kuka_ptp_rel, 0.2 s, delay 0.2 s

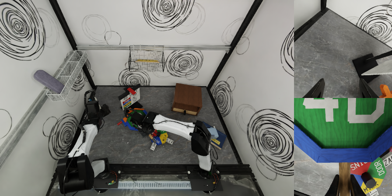R joints 62 114 97 -65 12 24, 224 47 108, 26 2 -97, 58 -81 13, 16. L joints 7 67 44 -13 2 -24, 358 351 176, 80 8 -59, 34 -88 35, 59. Camera -137 52 894, 64 -1 -77, 0 -100 1

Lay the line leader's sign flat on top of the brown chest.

R: PTP_REL {A1 -6.68, A2 -0.89, A3 1.76, A4 -2.06, A5 0.04, A6 2.16}
R: GRIP(0.0)
L: GRIP(59.6)
